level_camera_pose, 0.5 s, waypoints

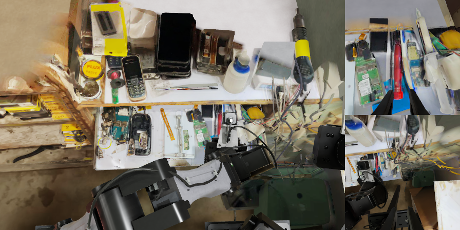R 278 541 129, 4 91 41, 99 0 -11, 16. L 141 840 199, 8 77 64, 100 -3 -9, 24. Camera 877, 0 95 31, 100 0 0
R570635282504591541599500489016 L535710300508577564600497491024

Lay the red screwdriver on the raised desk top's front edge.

R569635282504591541599500490016 L533715299505578562600501491024
